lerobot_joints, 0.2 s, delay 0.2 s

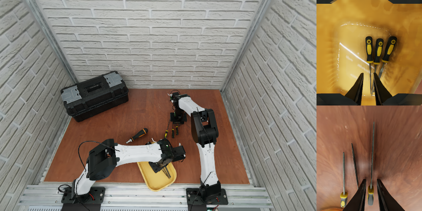R joints 16 130 102 -63 -1 16, 412 -187 14, -4 0 -100, 0 -100 0, 23. L joints -73 123 95 -66 -11 -111, 147 -63 41, 14 12 -98, 61 -79 -1, 23. Camera -112 -55 888, 62 -1 -79, 1 -100 1
{"right_j1.pos": 16.3, "right_j2.pos": 130.0, "right_j3.pos": 102.2, "right_j4.pos": -63.4, "right_j5.pos": -0.6, "right_j6.pos": 16.0, "right_grip.pos": 25, "left_j1.pos": -73.0, "left_j2.pos": 123.4, "left_j3.pos": 95.2, "left_j4.pos": -65.6, "left_j5.pos": -10.6, "left_j6.pos": -110.7, "left_grip.pos": 25}

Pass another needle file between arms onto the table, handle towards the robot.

{"right_j1.pos": 18.1, "right_j2.pos": 128.0, "right_j3.pos": 107.9, "right_j4.pos": -69.7, "right_j5.pos": -0.2, "right_j6.pos": 21.1, "right_grip.pos": 26, "left_j1.pos": -73.0, "left_j2.pos": 123.4, "left_j3.pos": 95.2, "left_j4.pos": -65.6, "left_j5.pos": -10.6, "left_j6.pos": -110.7, "left_grip.pos": 24}
